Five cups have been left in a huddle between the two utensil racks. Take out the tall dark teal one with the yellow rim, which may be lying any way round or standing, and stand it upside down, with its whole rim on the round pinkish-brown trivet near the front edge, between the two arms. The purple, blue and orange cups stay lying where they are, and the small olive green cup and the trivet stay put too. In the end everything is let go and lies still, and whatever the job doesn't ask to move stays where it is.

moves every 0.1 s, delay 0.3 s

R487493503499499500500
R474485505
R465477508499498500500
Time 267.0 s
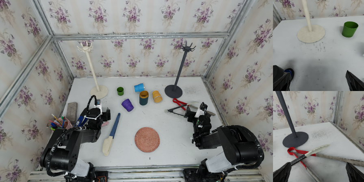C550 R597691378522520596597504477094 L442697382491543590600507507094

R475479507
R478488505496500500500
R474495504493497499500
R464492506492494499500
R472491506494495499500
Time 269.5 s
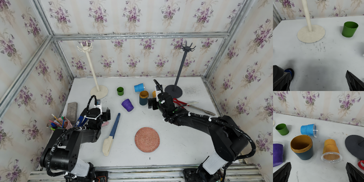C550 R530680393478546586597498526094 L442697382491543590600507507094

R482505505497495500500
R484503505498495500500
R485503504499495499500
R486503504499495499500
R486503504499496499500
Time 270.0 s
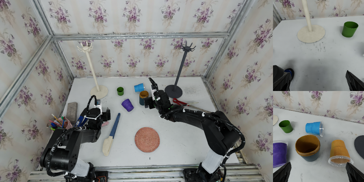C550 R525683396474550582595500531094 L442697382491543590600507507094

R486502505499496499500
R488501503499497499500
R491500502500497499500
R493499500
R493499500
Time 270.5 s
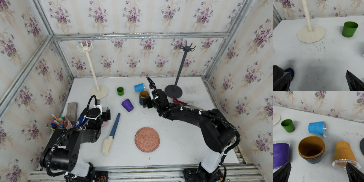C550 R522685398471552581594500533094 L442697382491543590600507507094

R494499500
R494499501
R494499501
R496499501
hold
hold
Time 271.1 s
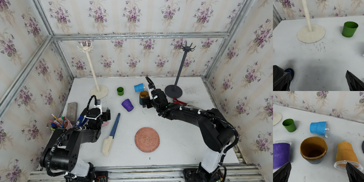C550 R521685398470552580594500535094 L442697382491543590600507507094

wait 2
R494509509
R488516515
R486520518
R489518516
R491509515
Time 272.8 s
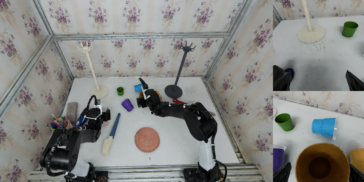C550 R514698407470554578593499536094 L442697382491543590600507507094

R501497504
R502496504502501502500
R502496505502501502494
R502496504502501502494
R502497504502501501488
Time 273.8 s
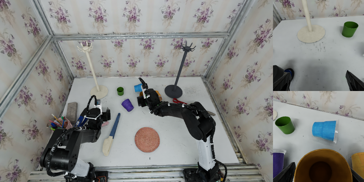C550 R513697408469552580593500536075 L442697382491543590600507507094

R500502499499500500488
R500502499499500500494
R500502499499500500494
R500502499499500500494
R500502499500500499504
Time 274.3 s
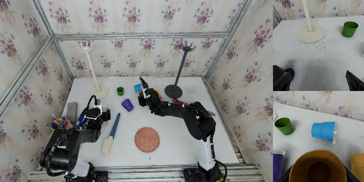C550 R513697409469552580593500536067 L442697382491543590600507507094

R500502499
R500502499
R500502499
R501502499
R501502499
R501502499
R501502499
R502502500
R501502500
R501502499
R501502499
R502502500
R502493498 L503483499500500498500
R501483496 L506466498500501496500
R501471494 L509457497500502489500
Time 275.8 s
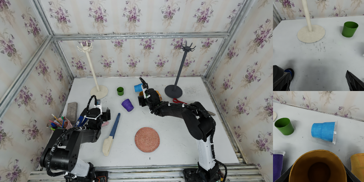C550 R513697409469551580593500536067 L442697382491543590600507507094

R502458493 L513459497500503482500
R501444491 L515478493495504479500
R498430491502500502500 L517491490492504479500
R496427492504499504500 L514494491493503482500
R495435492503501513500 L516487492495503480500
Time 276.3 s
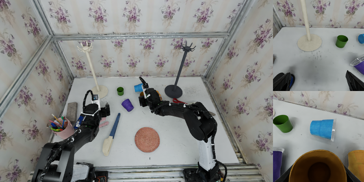C550 R515696407472556578594497535067 L445682382498540591600495504094

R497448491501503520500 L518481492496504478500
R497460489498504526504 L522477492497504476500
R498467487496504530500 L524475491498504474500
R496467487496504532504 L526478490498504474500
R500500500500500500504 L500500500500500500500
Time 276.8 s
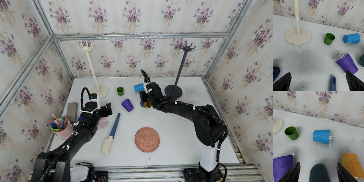C550 R515680405469553579594506533059 L451679379512546588596471501094

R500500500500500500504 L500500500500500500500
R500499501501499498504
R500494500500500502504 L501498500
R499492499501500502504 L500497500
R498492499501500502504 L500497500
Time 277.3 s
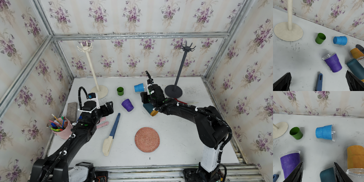C550 R515683402466553577594517529048 L454677377519546587592460501094

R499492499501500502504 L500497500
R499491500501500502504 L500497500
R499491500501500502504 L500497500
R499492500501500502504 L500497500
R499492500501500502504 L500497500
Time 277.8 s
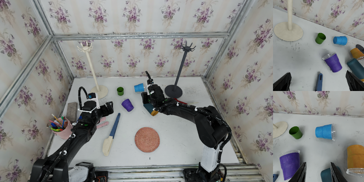C550 R515683402466554577594517529038 L454677377519546587592460501094

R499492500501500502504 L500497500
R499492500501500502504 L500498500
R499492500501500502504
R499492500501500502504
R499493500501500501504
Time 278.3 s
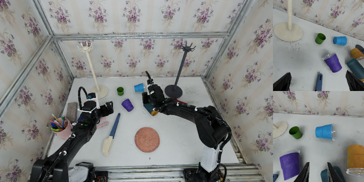C550 R515683402466554577594517529027 L454676377519545587592460501094

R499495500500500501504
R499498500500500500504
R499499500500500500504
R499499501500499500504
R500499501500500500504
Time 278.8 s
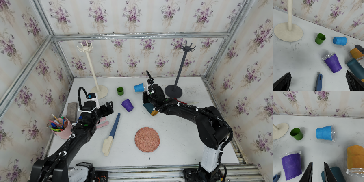C550 R515681402466553578594518529016 L454676377519545587592460501094

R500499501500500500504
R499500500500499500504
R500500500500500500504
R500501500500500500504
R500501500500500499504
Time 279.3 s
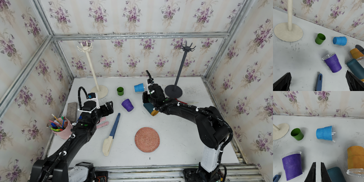C550 R515681402465552578594518529005 L454676377519545587592460501094

R500501500500500499504
hold
R508498490496496494540
R516495479493492488540
R522494469490489483540
R525496466490487481540
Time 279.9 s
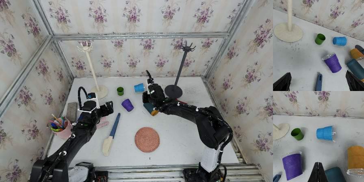C550 R515681402466554577594518530018 L454676377519545587592460501094

R526505464488486479540
R527517462486485477523
R520520471488489482508
R519521473489489484500
R517519476490490485500
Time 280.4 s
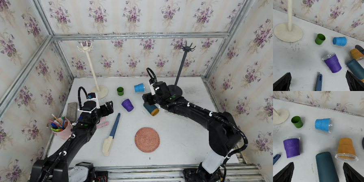C550 R523676391467567567591504541089 L454676377519545587592460501094

R518517477491490486500
R514514482493493489500
R511515487494493490500
R508517491494494491500
R507518493494494492500
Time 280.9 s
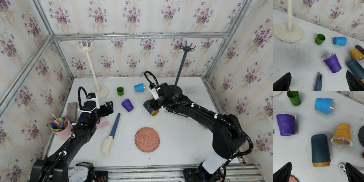C550 R529681383473578556587494550091 L454676377519545587592460501094

R506518495494495492500
R505520496494495492500
R504522497494495492500
R505525496493495492500
R505523496494496493500
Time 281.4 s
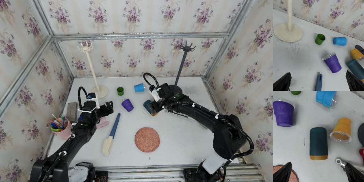C550 R531682381476582552583490555091 L454676377519545587592460501094

R504519497495497495500
R503516498496498496500
R503515498496499496500
R503515498495499496500
R502515498495499497500
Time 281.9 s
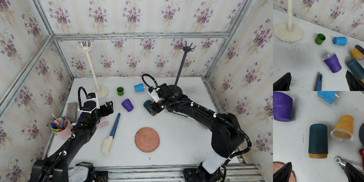C550 R532685380478584550581488557091 L454676377519545587592460501094

R502513498496499497500
R502508498
R501504499
hold
hold
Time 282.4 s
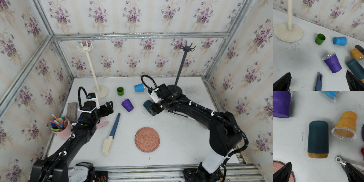C550 R532688380480586546580487558091 L454676377519545587592460501094

R497515504
R495529509500502499500
R495529510
R495532510500503500500
R495527511502503501500
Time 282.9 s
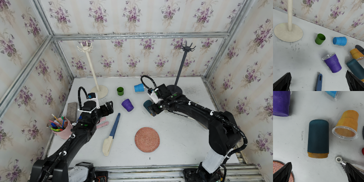C550 R532691381480587546580487559091 L454676377519545587592460501094

R494524513503503501500
R496523511502503501500
R497520510502503501500
R499516508502503501500
R500512507502503501500
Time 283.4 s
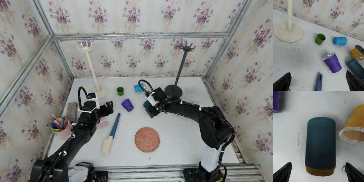C550 R530703384482588544580487559091 L454676377519545587592460501094

R501511506502503501500
R501510505502503501500
R501511504501503500500
R502510503501503500500
R502510503501503500500
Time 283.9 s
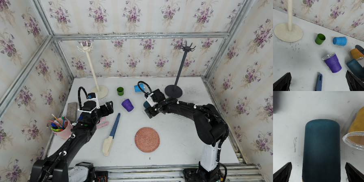C550 R529707386481587545580487559091 L454676377519545587592460501094

R502509504501503500500
R502508503501503500500
R503507502501503500500
R503504502501503500500
R503503502501503500500
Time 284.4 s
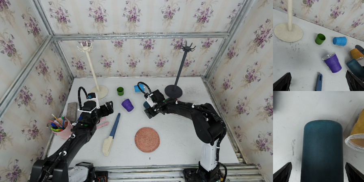C550 R528710387481588545580487559091 L454676377519545587592460501094

R503504501501503500493
R503504501501503500493
R503504500501502500486
R502502500500502500486
R501501500500501500486
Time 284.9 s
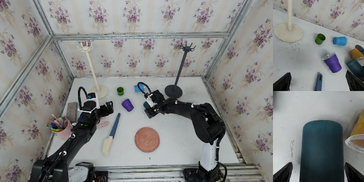C550 R529710388482587546581487558085 L454676377519545587592460501094

R500500501500501500486
R499500500500500500486
R499500500500500500486
R499500500500500500493
R499500500500500500493
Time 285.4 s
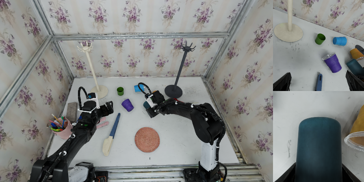C550 R529711388483587546582487556067 L454676377519545587592460501094

R499500500500500500493
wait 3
R499491498 L507486500498500498500
R498483496 L514473500495500496500
R496472493 L520466500491499492500
R495461491 L521464499488498489500
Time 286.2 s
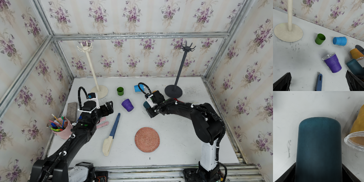C550 R529711388483587546582487556067 L454676377519546587592460501094

R492448489 L519477495483497487500
R491436489503499502490 L519489493479497487500
R493442491504499502490 L514502493481497490500
R495448491508496501490 L516503492480498490500
R497455489511493499490 L519499492479498488500
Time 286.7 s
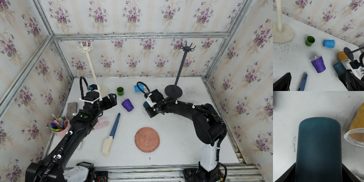C550 R528704385484589544582487556067 L463660378525550583586448505094

R496458490516489497490 L525490495479499486500
R496458491520486496490 L528486494479499485500
R494459495523484496490 L529490492477499484500
R492457499525483497490 L529493490476499484500
R490455501527483498490 L529495490476499484500
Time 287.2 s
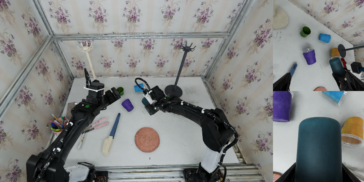C550 R526691382482584552577479560067 L470655379531561573577439518094

R489453502528483498490 L530495490476499484500
R487452503529482498490 L531494490476499484500
R486451504529482499490 L531494491476499484500
R488458504523487500490 L522499490481500489500
R488459504522488500490 L521502491482500490500
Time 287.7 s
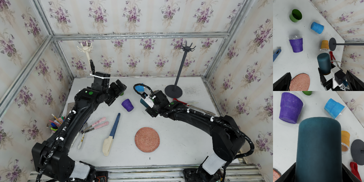C550 R524683380475571566563460567067 L481649379542568559564431534094

R488460503521489500490 L520503491483500491500
R489462501520489500490 L522500494484500490500
R491464501517491502490 L516501494487500492500
R491465502516492502490 L514503495488500493500
R491467501515492502490 L513505496489501494500
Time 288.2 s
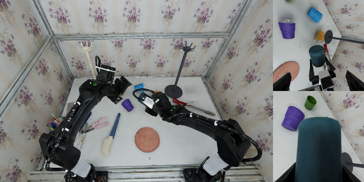C550 R521678381468559574551445566067 L490647378551571548554430546094

R490468500514492502490 L514505497490501494500
R490469499514492503490 L514505497490501494500
R489469499513492503490 L513504497490501494500
R489469498513492503490 L513503498491501494500
R490470498512492503490 L511503498492501496500
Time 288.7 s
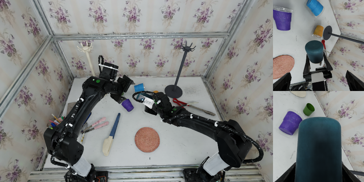C550 R520675383464552578545437563067 L493647378555572542549431553094

R492472497510494504490 L509504497493501497500
R493475496508495504490 L507502496495502498500
R494476496507496504490 L505502496495502498500
R495476496507496504490 L504502496496502499500
R495477496506496504490 L504502497496502499500
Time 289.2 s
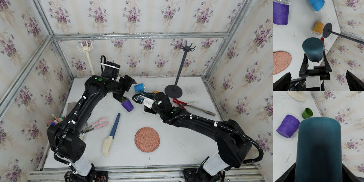C550 R518673383462548579542433561067 L496648379558571540546431557094

R496479496506497504490 L503503497496501499500
R497485498504498503490 L502503497
R498494499 L501502498
hold
R500503500
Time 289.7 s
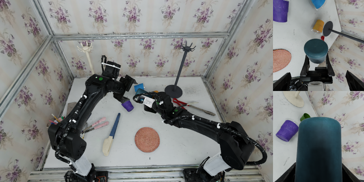C550 R517667382458541581543431558067 L497648378559572536546433558094

R501503500
R501503500
R501503500
R501503500
R500503500
R500502500
R500502500
R500502500
R500502500 L509511506501500501500
R500502500 L517520510
L516521511
L513525513500498503500
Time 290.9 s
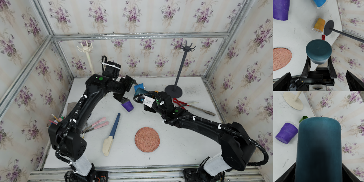C550 R517666382457541581543431558067 L497648378560572535546433559094

L510523514501497503500
L510521513502498502500
L509520512501498502500
L506518511
L505515510
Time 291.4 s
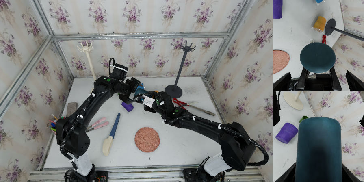C550 R517666382457541580543431558067 L505656381560573534548434558094

L502512508
L502511506
L502513506
L502514505
L501515505
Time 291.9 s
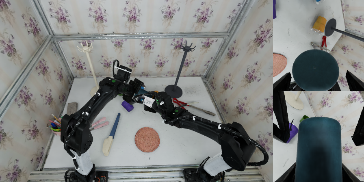C550 R517666382457541580543431558067 L508659383560573534547434558094

L501514505
L500512505
L499510504
L497509503
L497508502
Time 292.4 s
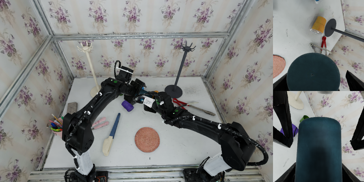C550 R517667382457542580542431558067 L510661384560572534547434558094

L497508502501498502493
L497508502500498502493
L497506501500499501486
L498502501501499501486
L498501501501500500486
